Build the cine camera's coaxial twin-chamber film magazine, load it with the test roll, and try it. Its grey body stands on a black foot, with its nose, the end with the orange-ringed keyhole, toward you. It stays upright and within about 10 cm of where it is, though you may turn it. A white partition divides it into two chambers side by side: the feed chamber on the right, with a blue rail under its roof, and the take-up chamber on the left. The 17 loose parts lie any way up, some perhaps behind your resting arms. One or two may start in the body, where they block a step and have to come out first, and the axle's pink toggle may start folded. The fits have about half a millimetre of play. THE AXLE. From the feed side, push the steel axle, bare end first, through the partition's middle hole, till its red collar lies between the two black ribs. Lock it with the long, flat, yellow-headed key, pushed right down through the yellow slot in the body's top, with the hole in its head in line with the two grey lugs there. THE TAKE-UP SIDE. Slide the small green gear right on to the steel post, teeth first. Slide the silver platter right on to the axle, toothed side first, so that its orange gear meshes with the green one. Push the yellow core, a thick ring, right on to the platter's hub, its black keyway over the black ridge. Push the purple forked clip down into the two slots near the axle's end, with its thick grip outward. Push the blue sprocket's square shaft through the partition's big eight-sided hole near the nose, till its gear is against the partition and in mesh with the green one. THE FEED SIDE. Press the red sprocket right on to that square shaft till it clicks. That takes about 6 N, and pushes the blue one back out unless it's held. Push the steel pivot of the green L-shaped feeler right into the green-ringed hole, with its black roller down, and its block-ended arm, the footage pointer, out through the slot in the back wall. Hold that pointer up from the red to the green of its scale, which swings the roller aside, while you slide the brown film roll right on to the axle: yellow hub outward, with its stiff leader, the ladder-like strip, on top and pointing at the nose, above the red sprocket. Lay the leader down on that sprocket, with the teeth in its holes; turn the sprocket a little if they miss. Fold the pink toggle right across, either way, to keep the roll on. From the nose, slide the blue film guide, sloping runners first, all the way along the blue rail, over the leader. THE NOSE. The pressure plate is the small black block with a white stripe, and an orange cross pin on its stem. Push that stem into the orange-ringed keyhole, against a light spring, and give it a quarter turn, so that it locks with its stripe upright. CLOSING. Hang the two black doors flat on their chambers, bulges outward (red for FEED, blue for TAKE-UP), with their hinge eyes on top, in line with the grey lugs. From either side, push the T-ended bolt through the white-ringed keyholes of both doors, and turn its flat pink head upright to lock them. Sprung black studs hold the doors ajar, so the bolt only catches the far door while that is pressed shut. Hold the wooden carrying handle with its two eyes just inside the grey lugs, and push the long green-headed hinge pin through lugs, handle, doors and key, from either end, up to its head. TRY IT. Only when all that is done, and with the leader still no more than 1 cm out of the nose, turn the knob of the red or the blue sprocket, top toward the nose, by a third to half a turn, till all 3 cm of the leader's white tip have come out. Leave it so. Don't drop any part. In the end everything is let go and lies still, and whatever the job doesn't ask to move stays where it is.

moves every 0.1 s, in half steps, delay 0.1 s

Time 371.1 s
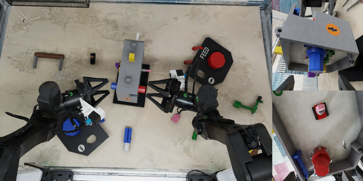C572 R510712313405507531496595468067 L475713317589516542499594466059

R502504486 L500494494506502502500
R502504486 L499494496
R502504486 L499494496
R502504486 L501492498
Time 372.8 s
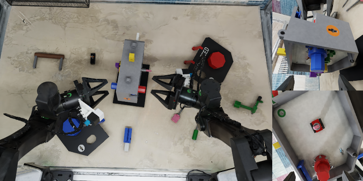C572 R515714321411517541497589455067 L475713316590515541498595469059

R556528563455540482500
R558530555455540482500
R563530544455540482500
R567526537456540480500
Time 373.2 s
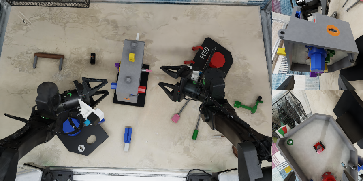C572 R523717329421534552495580440067 L474713316590515541498595469059

R569524529454538479500
R572524524454538479500
R575528514454538479500
R576530504452538477500
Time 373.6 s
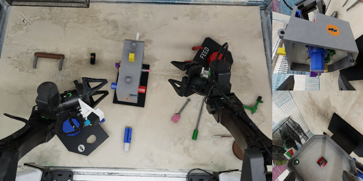C572 R533718333435551556491568427067 L474713316590515542498595469059

R578528496452536477500
R579522492452536477500
R582522489453536475500
R583526485451536474500
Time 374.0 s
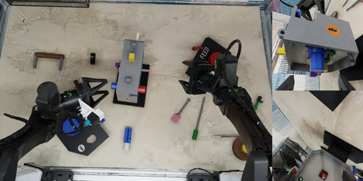C572 R543721334449568553485554417067 L474713316590515542498595469059

R584530479449534474500
R585536475447532473500
R587546469443532474500
R586548465441530474500
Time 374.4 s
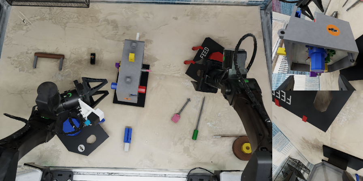C572 R554721333464582545478540411067 L474713316590515542498595469059

R585546463441528472470
R586542459441528472470
R586542457441526472484
R588542457441524472500
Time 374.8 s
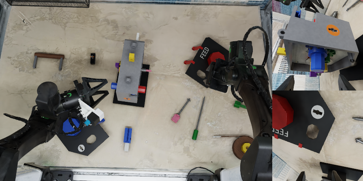C572 R566725331479593529472523407038 L474713316590515542498595469059

R589542453439522471500
R588540449439522471500
R588536443437518471500
R587532438435518472500
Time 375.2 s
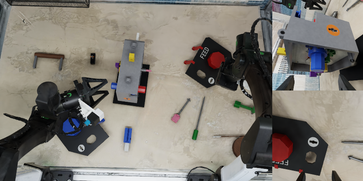C572 R578730329491599509464506407038 L474713316590515542498595469059

R584528433436514475500
R574524431438512475500
R562518432446510479500
R548518438455506484500
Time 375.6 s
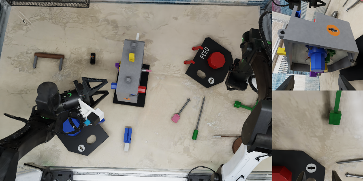C572 R588733325501599488459489410038 L474713316590515542498595469059

R536520443462504488500
R530520448466504489500
R526520455470502490500
R523522459472502490500
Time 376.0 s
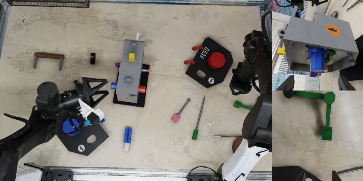C572 R592735321504598480457483411038 L474713316590515542498595469059

R522522458471502492500
R522522458471502492500
R522524456471502492500
R517518459473502493500
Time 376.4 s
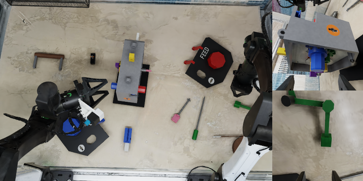C572 R594737320505597476456481412038 L474713316590515542498595469059

R515514460475502493500
R510512461476502496500
R510514463476502496500
R508514463476502496500
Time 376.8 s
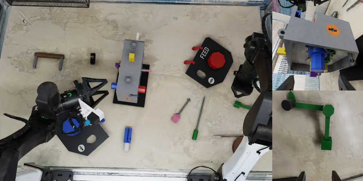C572 R595737320506597476456481412038 L474713316590515542498595469059

R508514463476500496500
R507510467480500497500
R505502474486502498500
R502498484492502500500
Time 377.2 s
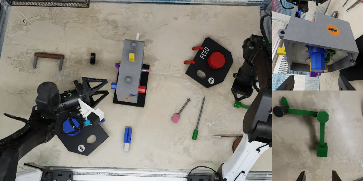C572 R596739316508594468456475414038 L474713316590515542498595469059

R500498492
hold
hold
R499500504
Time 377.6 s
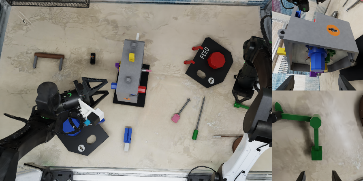C572 R596739315507593465456472415038 L474713316590515542498595469059

R499500504
R499500504
R499500504
R499500504
R499500504
R499500504
R499500504
R502518499501500498491
R505532495501498498491
R506534493501498498495
